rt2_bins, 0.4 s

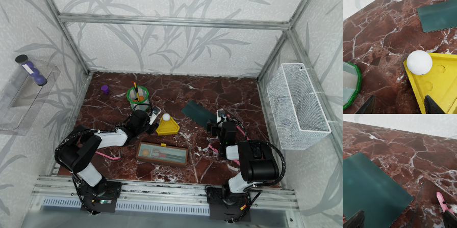R 376 -271 67, 90 6 -42, 12 -99 12, 91. L 361 77 72, 71 -40 -58, -60 -77 -21, 59. Camera -139 -43 972, 51 3 -86, 6 -100 0

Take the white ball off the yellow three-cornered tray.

0 128 128 128 128 128 128 0 127 116 127 130 130 119 92
